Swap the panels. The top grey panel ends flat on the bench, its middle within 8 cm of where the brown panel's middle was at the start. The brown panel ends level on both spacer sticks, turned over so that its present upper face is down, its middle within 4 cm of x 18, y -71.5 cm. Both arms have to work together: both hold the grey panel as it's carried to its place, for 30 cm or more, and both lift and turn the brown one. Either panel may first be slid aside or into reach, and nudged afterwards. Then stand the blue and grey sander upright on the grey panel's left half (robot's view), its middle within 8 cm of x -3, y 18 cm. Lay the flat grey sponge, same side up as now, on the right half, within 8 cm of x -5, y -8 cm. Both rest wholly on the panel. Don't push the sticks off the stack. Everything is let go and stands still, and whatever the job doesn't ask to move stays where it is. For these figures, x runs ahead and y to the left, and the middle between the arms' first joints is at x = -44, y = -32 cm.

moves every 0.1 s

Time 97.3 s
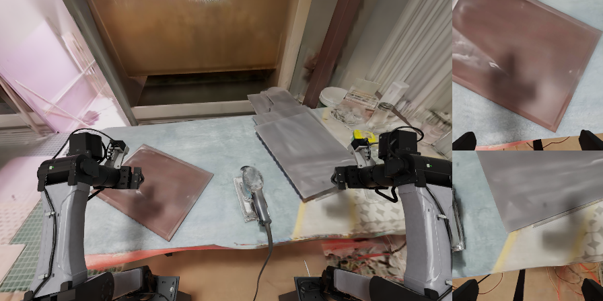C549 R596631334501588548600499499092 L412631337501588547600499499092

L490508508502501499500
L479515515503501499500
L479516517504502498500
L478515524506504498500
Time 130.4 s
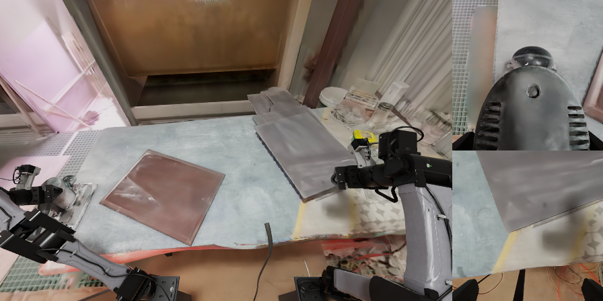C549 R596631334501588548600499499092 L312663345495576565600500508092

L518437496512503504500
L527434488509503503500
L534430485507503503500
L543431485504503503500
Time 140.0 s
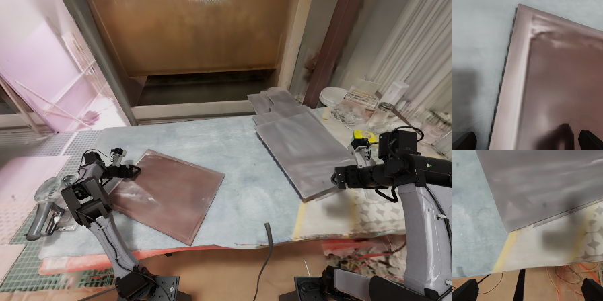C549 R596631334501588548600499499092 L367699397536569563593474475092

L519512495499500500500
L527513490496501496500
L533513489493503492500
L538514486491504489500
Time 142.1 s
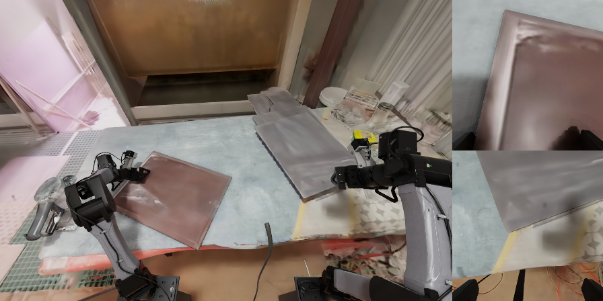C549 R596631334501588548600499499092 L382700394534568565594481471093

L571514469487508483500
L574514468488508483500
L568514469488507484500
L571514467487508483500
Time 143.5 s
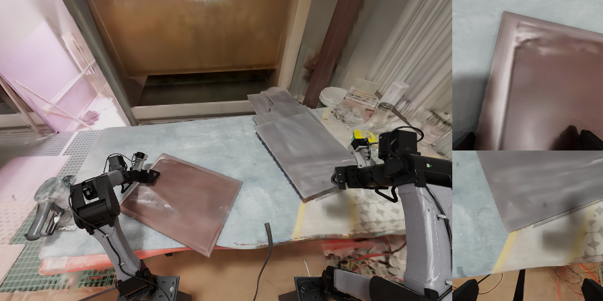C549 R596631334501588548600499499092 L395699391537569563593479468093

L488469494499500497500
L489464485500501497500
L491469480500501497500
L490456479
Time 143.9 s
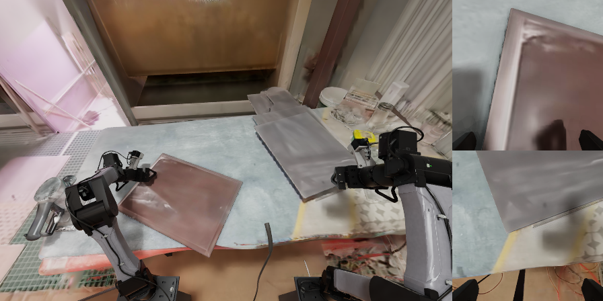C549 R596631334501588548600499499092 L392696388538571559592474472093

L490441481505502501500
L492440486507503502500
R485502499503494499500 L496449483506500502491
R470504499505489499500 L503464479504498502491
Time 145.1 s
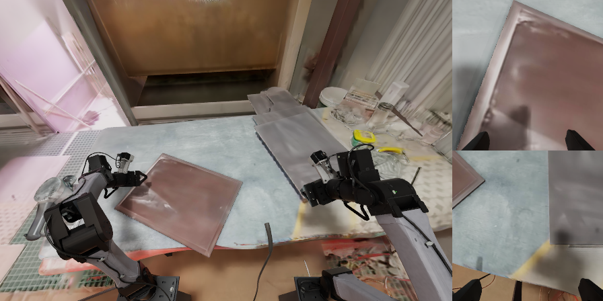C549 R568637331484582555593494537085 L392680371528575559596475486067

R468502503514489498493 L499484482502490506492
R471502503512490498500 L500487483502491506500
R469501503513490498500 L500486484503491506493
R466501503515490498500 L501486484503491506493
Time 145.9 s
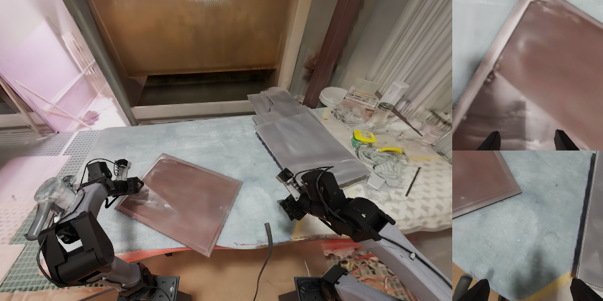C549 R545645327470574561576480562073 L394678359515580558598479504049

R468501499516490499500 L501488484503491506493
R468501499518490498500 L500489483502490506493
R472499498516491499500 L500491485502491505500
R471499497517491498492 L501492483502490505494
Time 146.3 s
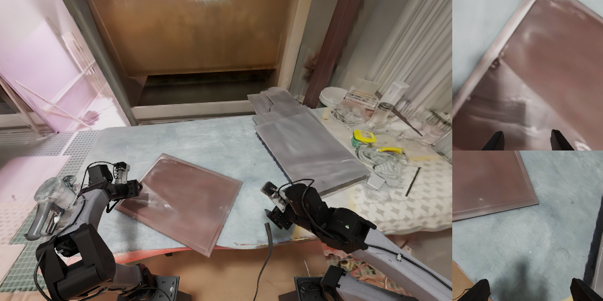C549 R534649323464569563566471569071 L395676354508581558598482512041

R470499496519490498492 L501494479501489504494
R475499496517492498500 L501495481501491504500
R474500494517491497500 L501494481501490504495
R473500493519491497500 L503496478500490504495
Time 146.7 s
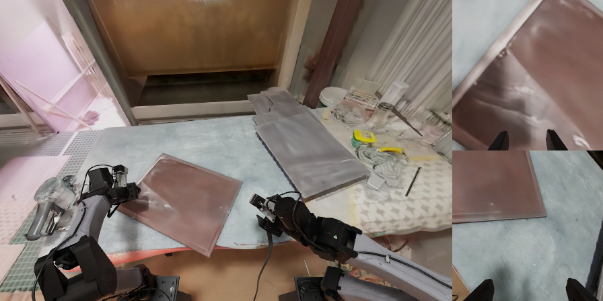C549 R526652319459563566555459573065 L396676350502582558597484520034

R476501493517492498500 L503499479499491503500
R475505492517493497492 L503499477499490504494
R473505492518493496492 L502500476499489504494
R475505492516494497500 L503502477499491504500
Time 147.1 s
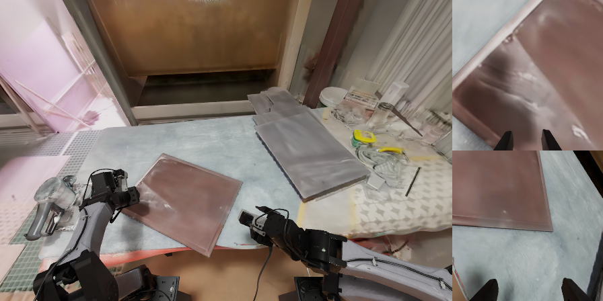C549 R517657313454558567542447574058 L397676344496583556595486528027

R474507490517494497500 L502501477499490504495
R473507490519495497500 L501502476498490504495
R474507489518495497500 L502504477498490503500
R475508487517495497494 L501504476498490504494
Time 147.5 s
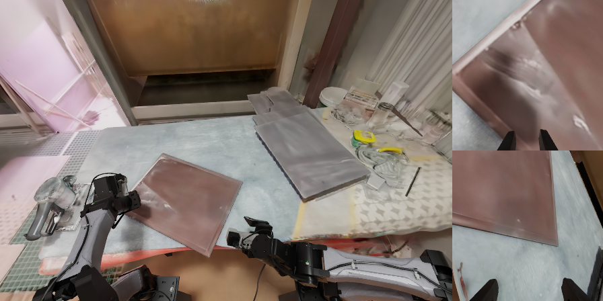C549 R508663307451553569529435570056 L399676339491584554593488535021

R476507486517496498494 L501505476498490504494
R474508482518496498500 L501505475498490504500
R474512480518496498500 L501506475498490504495
R476513480518497498500 L501507475498489504495
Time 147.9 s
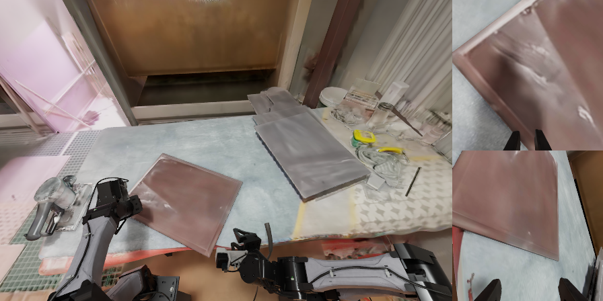C549 R500670299447547571517424563052 L400677333485585550590490543014

R477512481518498499500 L501508475498489504500
R478513481519498498500 L500508473498489504500
R479516482520498498500 L500509472498488505500
R483513486518499499500 L499508475498489505500
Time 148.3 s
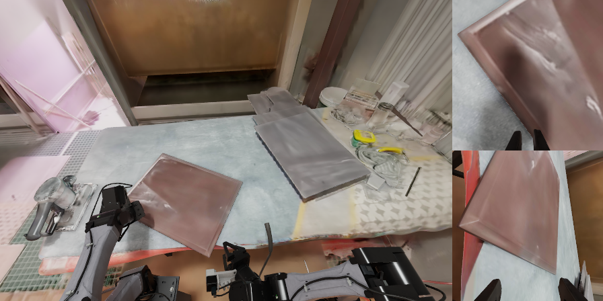C549 R492678291445540573505414551052 L402679327480586547586493550012

R486516490519499498500 L500511473497488505495
R486517492520499498500 L499512470496487505495
R491511496516500500500 L498510474497489504500
R494512497516500500500 L498510474497489504495
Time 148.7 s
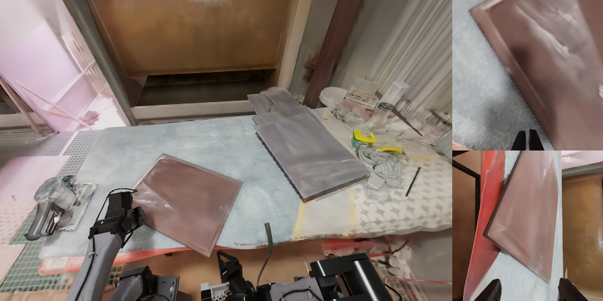C549 R487687288444532576496407536052 L403682321475587541582497557003

R494507498515500501500 L497510476498489504495
R494511497515500500500 L499512475498490505500
R498507498511500500500 L497509480498491504500
R500503500510501502500 L495506486499493504500
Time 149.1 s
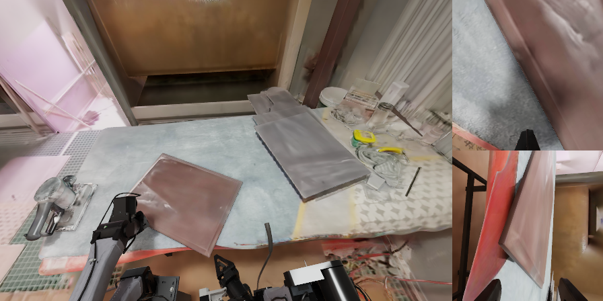C549 R485693287442525578492404525052 L404684316471588538578499562000

R501501501509502503500 L493503490500495504500
R502506500508502501500 L494503492500497504500
R503506500508501500500 L495503493500498504500
R502503500507501501500 L495503493500498504500
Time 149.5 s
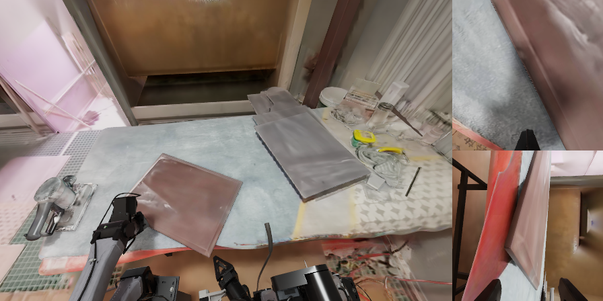C549 R484695287442520579490402518052 L404684316470588537577500564000

R502504500506501501500 L495503493500498503500
R502505500506502500500 L495503493500498503500
R502504500506502500500 L496503493500498503500
R502501500504502501500 L496503494501498503500
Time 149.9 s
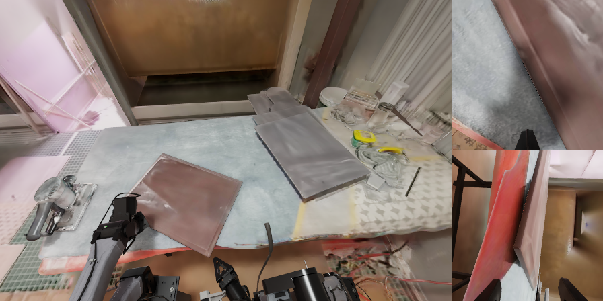C549 R484698287442518579487402513052 L404684316470588536577500564000

R501498500503502502500 L495503494501498503500
R501496500502502503500 L495503494501498503500
R501497500501502503500 L495503494501498503500
R501499500501502502500 L496503494501498503500
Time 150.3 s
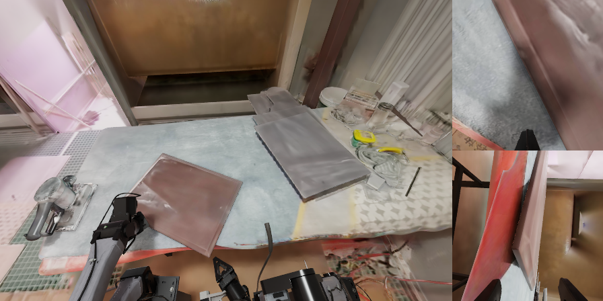C549 R484698287441517579488401512052 L404684316470588536577500564000

R502499500501502502500 L496503494501498503500
R502499500501502502500 L495503494501498503500
L495503494501499504500
L495503494500499504500
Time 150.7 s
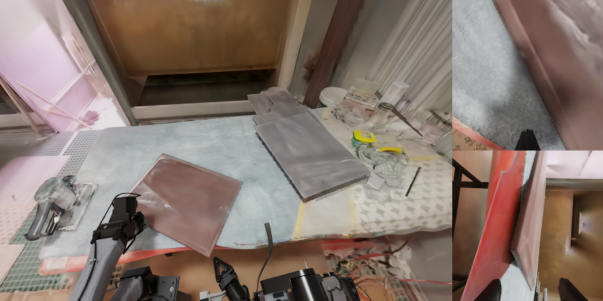C549 R484697287441516579489401512052 L404684316470588536577500564000

R502501500 L495503494500499504500
L495503494501499504500
L495503494501499504500
L496503494501499503500
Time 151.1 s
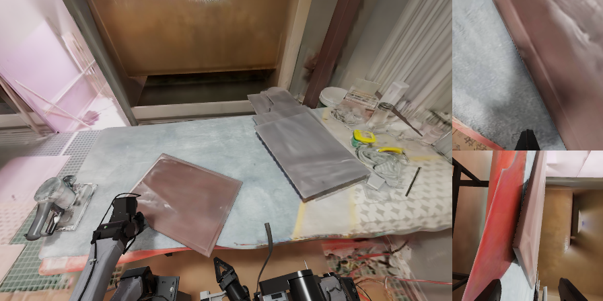C549 R484698287442515580489401511052 L404684316470588536577500564000

L495502494501499504500
L495502495501499504500
L495502495501499504500
L495502495501499503500
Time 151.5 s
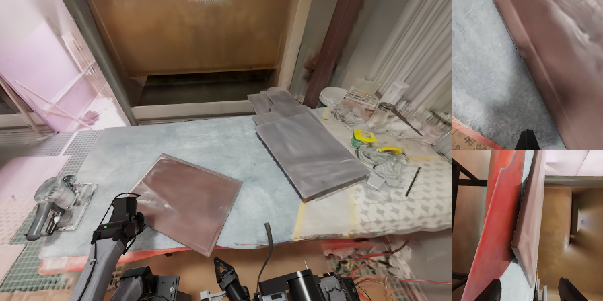C549 R484697287443515581490401511052 L404684316470588536577500564000

L495502495501499503500
L495502495501499504500
L496502495501499503500
L496502495501499503500
L495502495501499503500
L495502495501499504500
L496502495501499503500
L496502495501499503500
R495503507 L495505495500498503506
R490506514 L495507496500498503500
R486508520 L494510497500498503500
R484508524 L494512497500498503500
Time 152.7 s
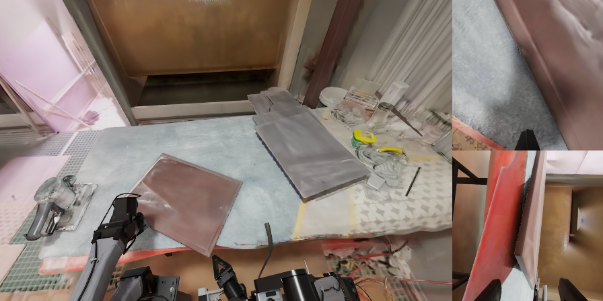C549 R482700290444514582490401511052 L404685315470589535577501564000

R483505524 L493511499501497503500
R481503521 L493509503503497504500
R481502518499496500500 L492508505504497504500
R481503518499496500500 L492509504504497504500
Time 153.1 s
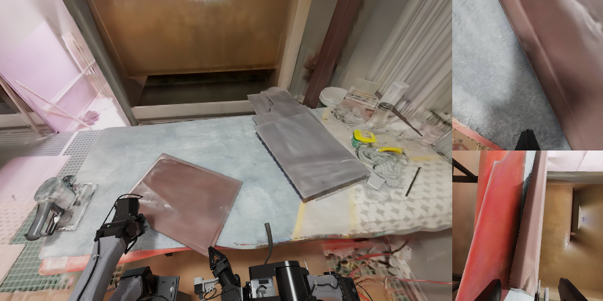C549 R478701297445514582491401511052 L404689315470590532576502565000

R482504518499496500500 L491508505504497504500
R483505518500497499500 L491508505504497504500
R488504512500497499495 L492505504505497504500
R493504510500498498495 L492503503505498504500
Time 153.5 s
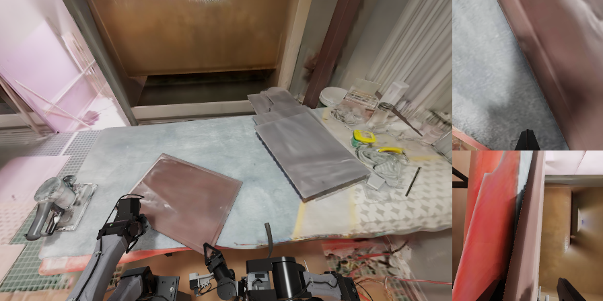C549 R473700300443513581492401511048 L404691315470590532576502565000

R499505510499499497493 L493501502505498504500
R500505510499499497493 L493500502504498504500
R501505510499500497493 L493500502504498504500
R500505507499499497493 L493500501504498504500
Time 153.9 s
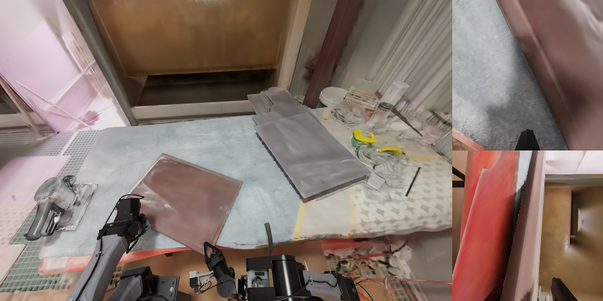C549 R473700302443513581492401511038 L404691316470590533576501565000

R500505505499499497493 L493500501504498504500
R499505504499499497493 L493501501504498504500
R499504504499499498493 L493501501504498504500
R499503504499499498493 L493501501504498504500
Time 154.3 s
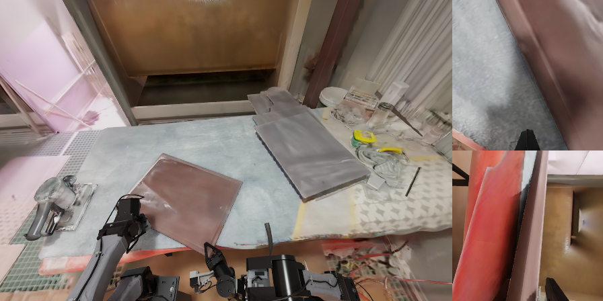C549 R473701302443514581490401511028 L404691316470590533576501565000

R499502504499499499493 L493501501504498504500
R499501504499499500493 L493501501504498504500
R498499504499499501493 L494499501503498504500
R498498504499499501493 L494497502504498503500
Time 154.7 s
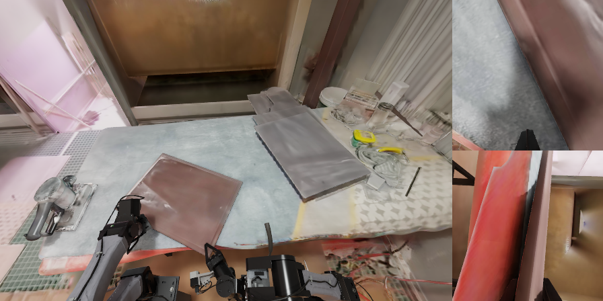C549 R473702301443515581489401511021 L403692316470590533576502565000

R498498504499499501495 L494497502504498503500
R498498504499499501495 L494497502504498503500
R497483504499499503506 L495502502504498503500
R495468505498499506500 L495506502503498503500
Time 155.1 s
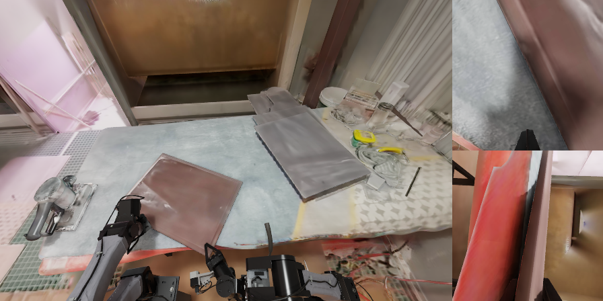C549 R473702301443516581488401511021 L403692316469589533575502566000

R495454505498500508500 L495511501503498503500
R494440506498501511500 L495512501503499503500
R494442505498501513500 L495509502503499503500
R493433505499501517500 L495508503503499503500
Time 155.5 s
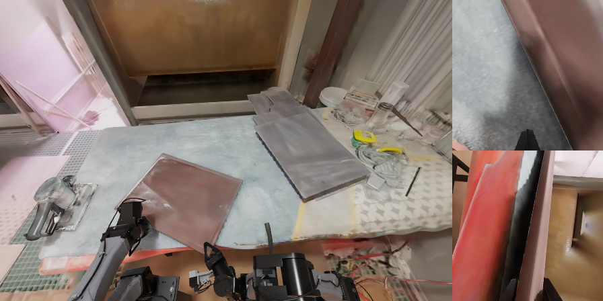C549 R473699302444519581484402512021 L403696315469589533575502566000

R492424506499501521500 L495509504503499503500
R492427505499500521500 L495508503503499503500
R492431505499500522500 L495505502503499503500
R493423506500501525500 L495505503504499503500
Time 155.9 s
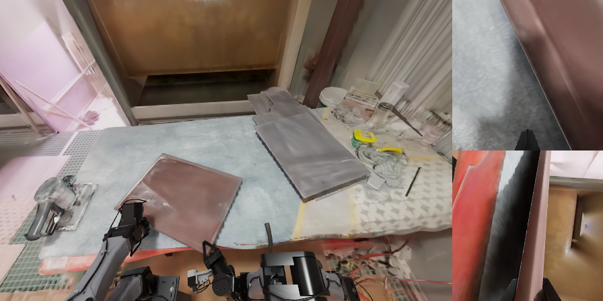C549 R473694301444520580483402512020 L403698315469589533575501566000

R494428506499502524500 L495504502503499503500
R494415506499502527500 L495508501502499503500
R494418506499502527500 L495505502502499503500
R494423506500502527500 L495504501502499503500
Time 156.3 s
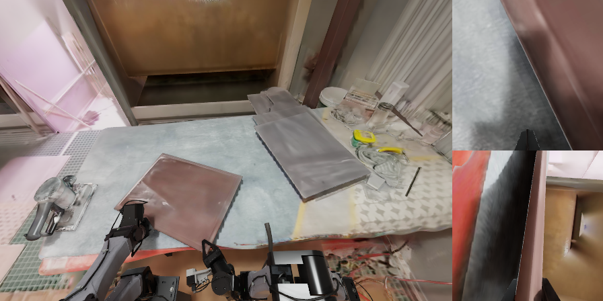C549 R472689302443520580484402512019 L403700315469589533575502566000

R495429506500502527500 L495501502503499503500
R495433506500502526506 L498502509503499503500
R495433506499502527500 L501503516502499503500
R494433504499502527500 L503500521502498503500
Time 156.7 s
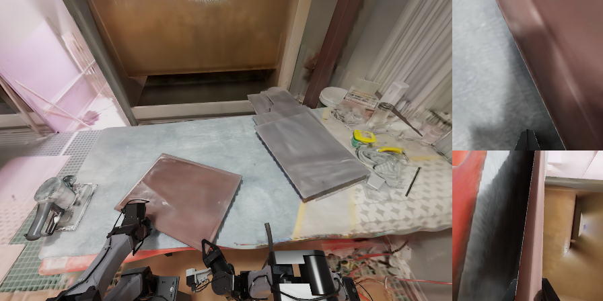C549 R472689302443519580483402512018 L404702317469590531575503566000

R493433503499501527500 L504492528505498503500
R491432501499500527500 L504486531507498503500
R490432499499498527500 L503484532507497503500
R493432497498498527500 L510482537509501502500
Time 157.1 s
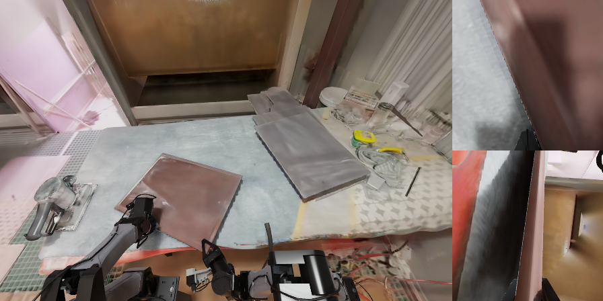C549 R472689302444519580483402512018 L405703319465590525574510567000

R495433495498498527500 L517480544512505501500
R501435494498499527500 L527480552516510501500
R506437493498500527500 L536480558518514500500
R509438490498500527500 L544481563520516498500
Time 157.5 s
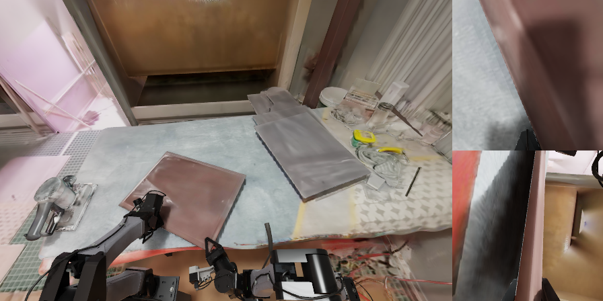C549 R476689303446520582483402513019 L409702322460588525577517561000

R510438488498499528500 L550480567522517496500
R502436487499498528500 L541480562522513494500
R496436485499497528500 L534480557522510492500
R496436483499496528500 L539479558522510492500
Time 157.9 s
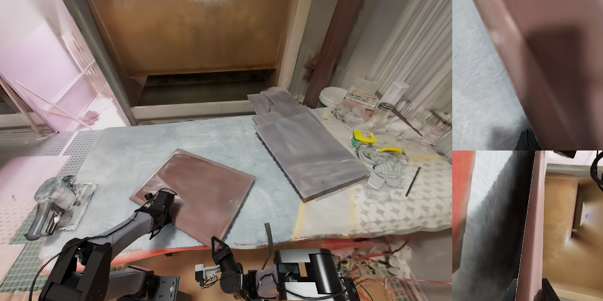C549 R482689304450519584485402513018 L416702328461587531583518553000

R501439481499496527500 L548480561522513493500
R499439481499495527500 L546479559522512492500
R494439481499495527500 L542479557522510489500
R494439480499494527500 L546478557522511488500
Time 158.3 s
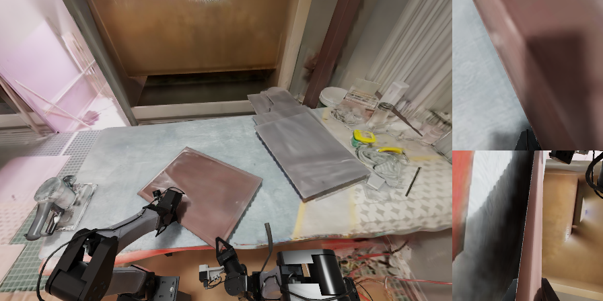C549 R486689304451518585486402513018 L422702332462585536586519547000

R500442480499495525500 L555479558521513490500
R499443481499495525500 L553479556520512489500
R492442481499494525500 L545479552520510488500
R487442482499493525500 L538479547520507486500
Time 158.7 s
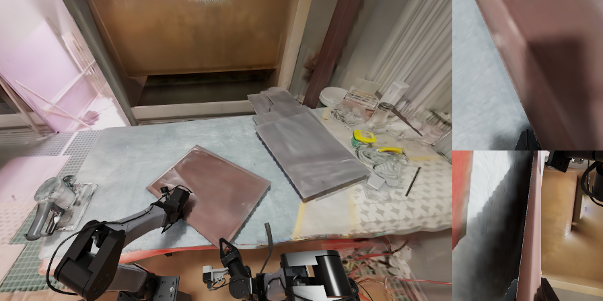C549 R490689303452518586487402513018 L428702337464584540589518542000

R500500500500500500500 L500500500500500500500
R500500500 L500500500500500500500
hold
R499495499 L502500501
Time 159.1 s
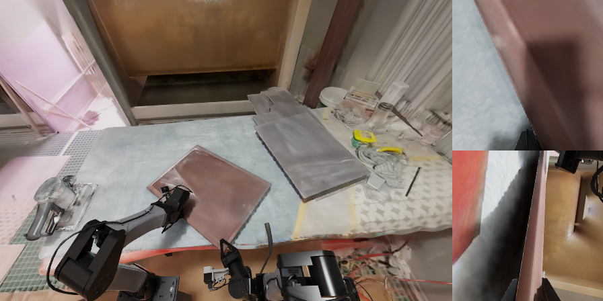C549 R490692302453520586486402515019 L429702337465584541589517541000

R499491499
R498490499 L501499501
R498490499
R500496499 L497485498505498496500
R502501498502499501500 L492471495510496492500
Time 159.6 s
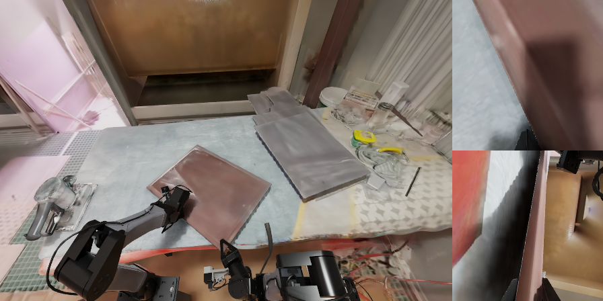C549 R490692302453520586486402515019 L429701337467584542590514542000

R502502498 L491468493511495492500
R500483499502499503500 L489480490508495493500
R498463500502500505500 L490500487502496496500
R497449500502500507500 L489511484499496496500
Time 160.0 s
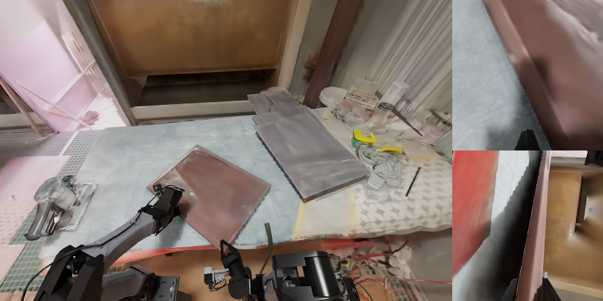C549 R490693302453520586485402515020 L427694337471582549589504545000

R497451500502500507500 L492516489500497497500
R497458500502500508500 L495518495502498497500
R497466500502500508500 L502514506503499498500
R497469500502500509500 L507510515503499498500
